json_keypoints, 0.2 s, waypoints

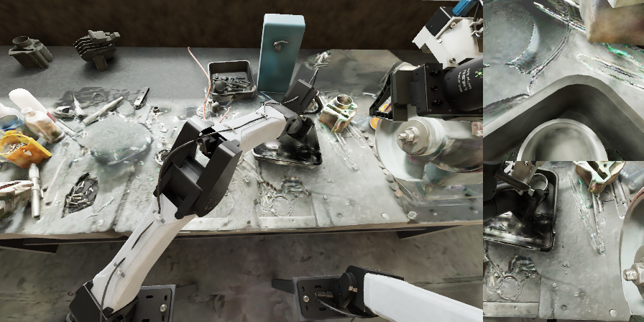R 279 -288 303, 46 1 -89, -1 -100 -1, 92. L 478 -228 26, 48 -50 -72, -70 -71 3, 56. Camera 51 4 538, 50 -5 -86, -5 -100 3
{"right": {"points": [224.0, -289.0, 409.6, 279.3, -232.2, 303.5, 278.2, -344.4, 302.2]}, "left": {"points": [420.4, -167.9, 112.0, 451.4, -255.2, 26.8, 504.6, -201.1, 24.6]}}

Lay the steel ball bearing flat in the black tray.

{"right": {"points": [223.9, -289.0, 409.7, 279.4, -232.1, 303.6, 278.3, -344.3, 302.3]}, "left": {"points": [410.3, -154.9, 167.5, 442.3, -243.0, 83.4, 495.4, -188.5, 81.1]}}
